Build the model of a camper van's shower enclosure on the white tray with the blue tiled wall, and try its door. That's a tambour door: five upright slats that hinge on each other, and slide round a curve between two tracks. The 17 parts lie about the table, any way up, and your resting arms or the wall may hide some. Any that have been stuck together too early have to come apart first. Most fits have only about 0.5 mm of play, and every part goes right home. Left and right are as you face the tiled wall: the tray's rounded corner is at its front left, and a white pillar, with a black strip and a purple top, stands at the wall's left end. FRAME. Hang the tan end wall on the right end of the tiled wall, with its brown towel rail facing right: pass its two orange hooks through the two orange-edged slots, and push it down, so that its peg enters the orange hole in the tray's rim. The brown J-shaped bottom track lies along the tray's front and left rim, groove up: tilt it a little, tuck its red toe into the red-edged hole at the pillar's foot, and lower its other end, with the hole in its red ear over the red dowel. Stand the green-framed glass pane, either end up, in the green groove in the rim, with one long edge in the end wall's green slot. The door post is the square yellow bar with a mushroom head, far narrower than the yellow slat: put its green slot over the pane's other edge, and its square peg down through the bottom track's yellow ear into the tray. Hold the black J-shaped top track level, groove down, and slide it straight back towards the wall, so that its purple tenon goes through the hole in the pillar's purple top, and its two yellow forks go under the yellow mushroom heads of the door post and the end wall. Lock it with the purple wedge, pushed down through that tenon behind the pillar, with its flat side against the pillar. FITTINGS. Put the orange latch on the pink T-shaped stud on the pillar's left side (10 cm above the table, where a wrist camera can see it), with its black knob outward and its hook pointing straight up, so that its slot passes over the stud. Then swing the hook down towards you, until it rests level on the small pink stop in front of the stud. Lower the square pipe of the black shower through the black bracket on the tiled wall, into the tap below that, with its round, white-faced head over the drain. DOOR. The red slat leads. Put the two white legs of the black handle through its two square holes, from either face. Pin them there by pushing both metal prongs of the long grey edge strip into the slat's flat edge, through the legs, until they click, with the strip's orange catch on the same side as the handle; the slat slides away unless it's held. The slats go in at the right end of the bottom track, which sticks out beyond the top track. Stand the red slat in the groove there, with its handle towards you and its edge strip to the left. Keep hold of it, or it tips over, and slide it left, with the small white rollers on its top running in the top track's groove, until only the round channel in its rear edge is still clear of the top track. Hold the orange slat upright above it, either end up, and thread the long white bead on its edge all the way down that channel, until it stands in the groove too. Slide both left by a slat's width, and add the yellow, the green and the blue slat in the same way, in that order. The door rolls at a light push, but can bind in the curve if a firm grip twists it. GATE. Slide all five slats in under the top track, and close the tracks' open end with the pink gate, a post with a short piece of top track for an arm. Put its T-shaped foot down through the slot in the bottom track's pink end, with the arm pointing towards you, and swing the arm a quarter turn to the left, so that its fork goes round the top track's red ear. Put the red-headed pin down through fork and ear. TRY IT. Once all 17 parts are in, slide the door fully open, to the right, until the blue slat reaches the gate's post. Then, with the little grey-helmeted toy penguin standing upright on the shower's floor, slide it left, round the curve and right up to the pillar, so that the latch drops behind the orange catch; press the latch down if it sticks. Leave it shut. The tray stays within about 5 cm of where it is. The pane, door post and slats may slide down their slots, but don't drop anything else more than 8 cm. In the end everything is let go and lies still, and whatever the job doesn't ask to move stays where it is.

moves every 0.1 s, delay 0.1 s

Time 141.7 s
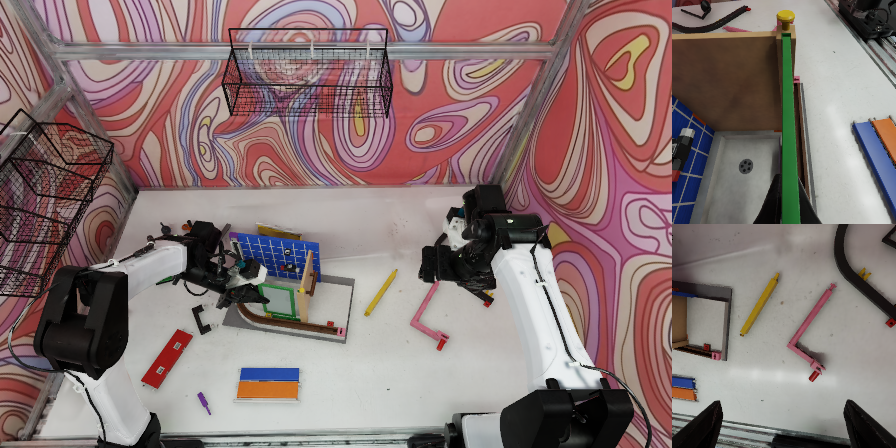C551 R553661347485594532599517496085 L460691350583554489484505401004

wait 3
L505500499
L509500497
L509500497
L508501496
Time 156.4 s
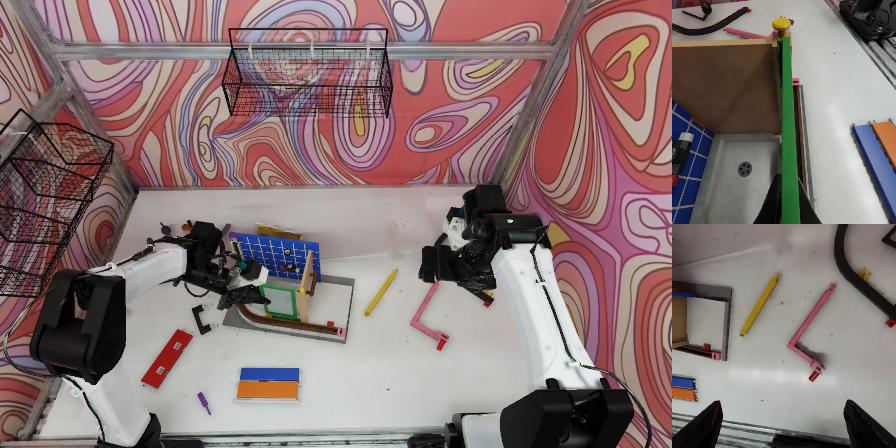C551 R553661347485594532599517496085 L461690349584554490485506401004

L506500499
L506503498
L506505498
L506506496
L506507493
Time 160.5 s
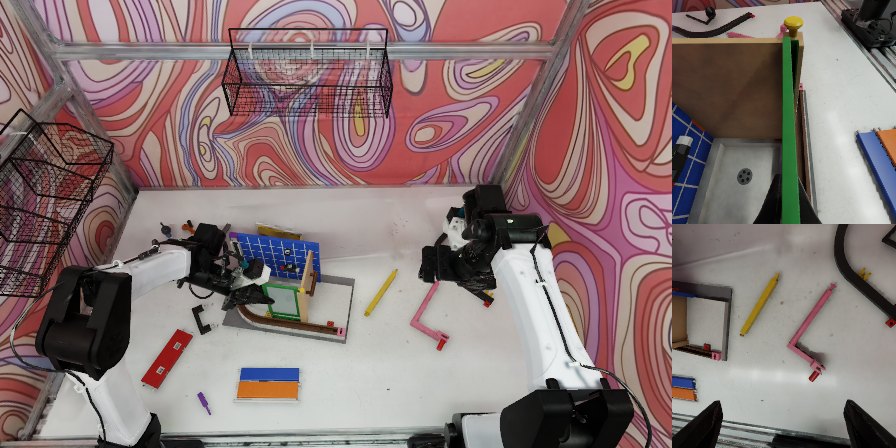C551 R553661347485594532599517496085 L462692350586551490486504401004

L489498501502501504497
L490498502502500504497
L490498503502500504497
L490499503502499504497
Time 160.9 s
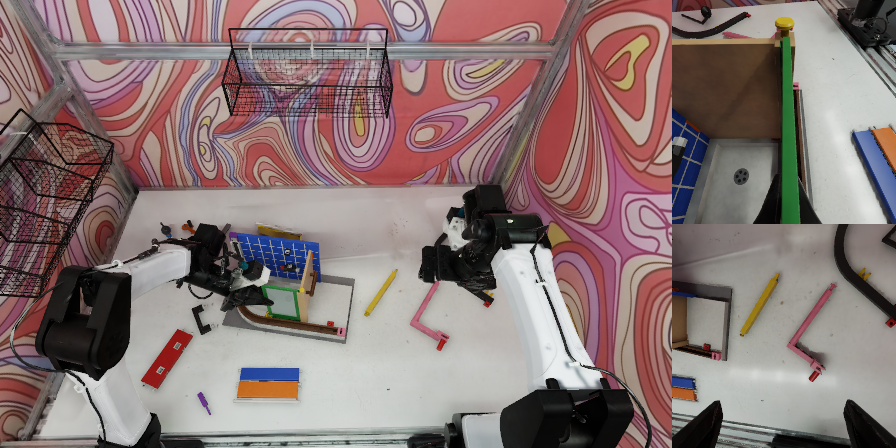C551 R553661347485594532599517496085 L462692349585551488485504401004

L490499503502499504497
L491499503502499503497
L494498502
L497497501
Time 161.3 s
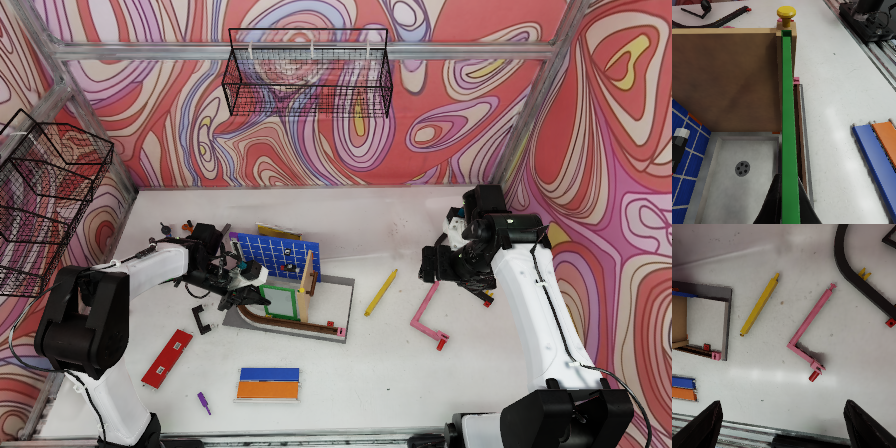C551 R553661347485594532599517496085 L460692350584554489485504401004

L499497500
L500497500
L500497501
L500497501
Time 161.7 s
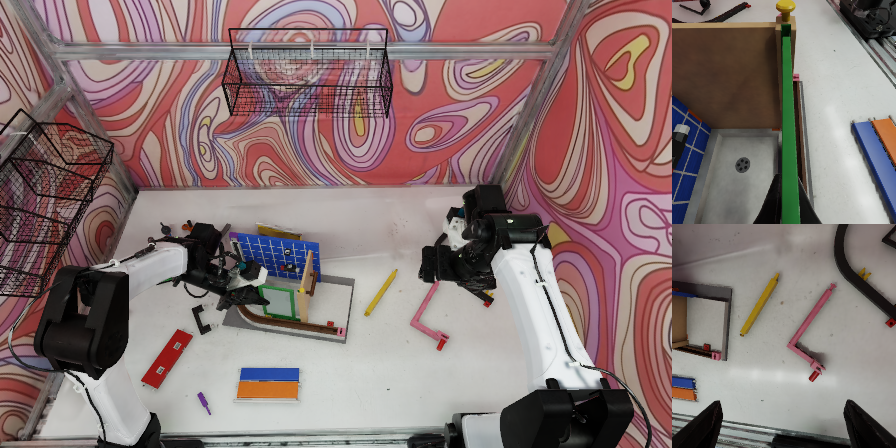C551 R553661347485594532599517496085 L460692350583554489485504401004

L500497501
L501497501
L501498500
hold
hold
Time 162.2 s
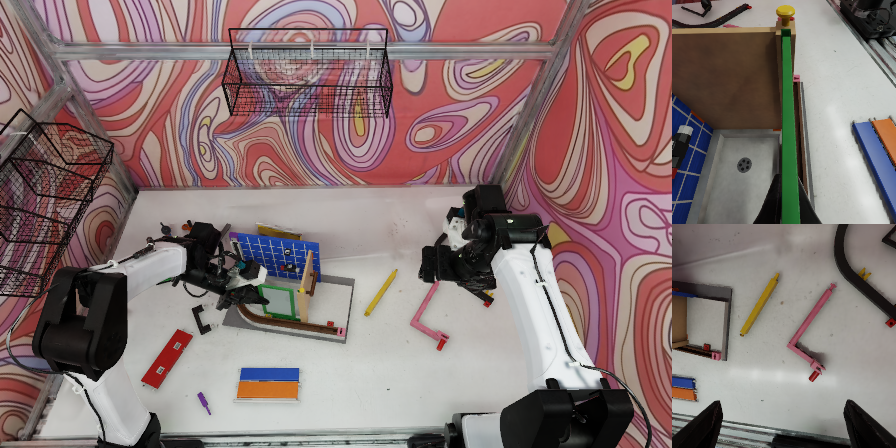C551 R553661347485594532599517496085 L460691350583554490485505401004

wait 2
L505500499
L509500498499501500497
L510500498
L508499498
L506498497500501499497
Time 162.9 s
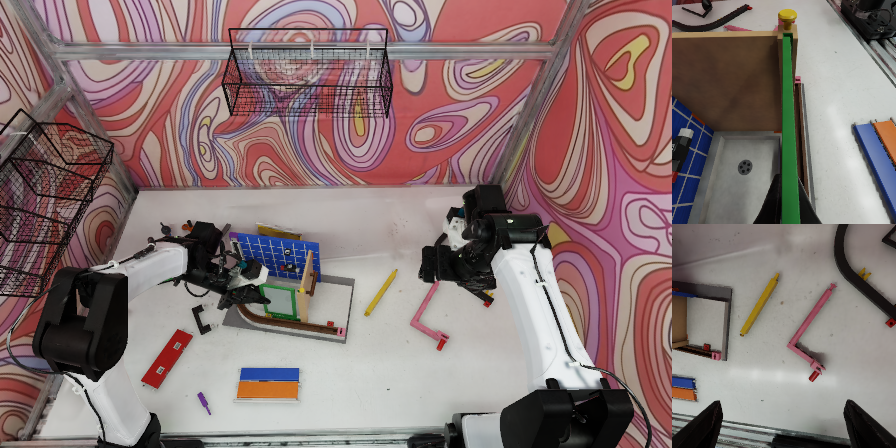C551 R553661347485594532599517496085 L461691350583554490485505401004

L504497497
L503499496
L503501494
L504505495
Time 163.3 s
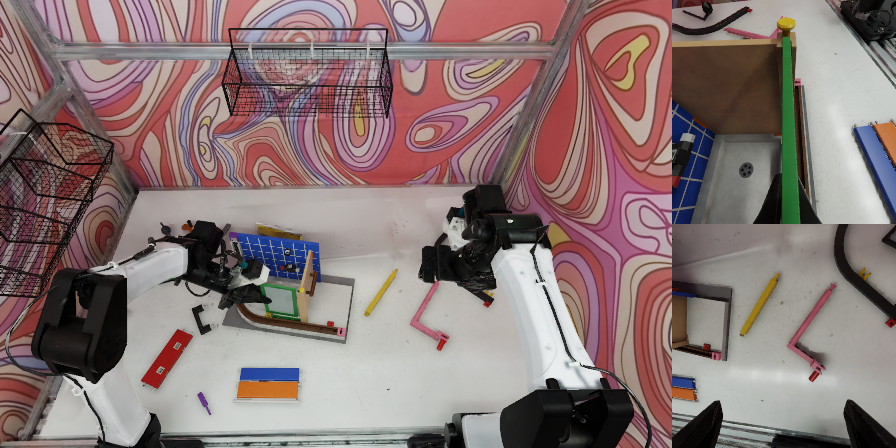C551 R553661347485594532599517496085 L461690350584554491485507401004

L504508495
L505507498
L505505499497501499497
L505503498497501499497
